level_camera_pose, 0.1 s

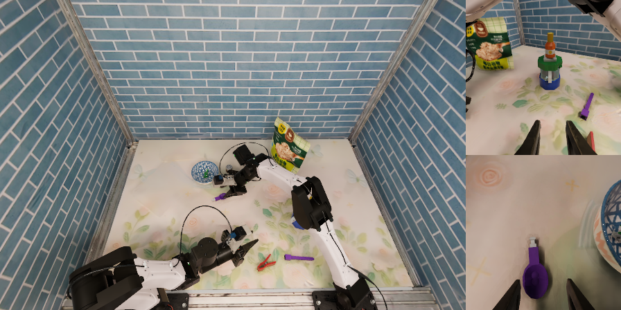R -26 879 520, -64 76 -11, -30 -12 95, 46. L 72 776 285, 86 18 49, 49 0 -87, 28. Camera 916, 1 77 63, 100 -1 0
R493720380436576489470488595046 L518694321586518549549500413028

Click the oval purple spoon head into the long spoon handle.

R492724378437577488471492595046 L518694321586517549549500413029
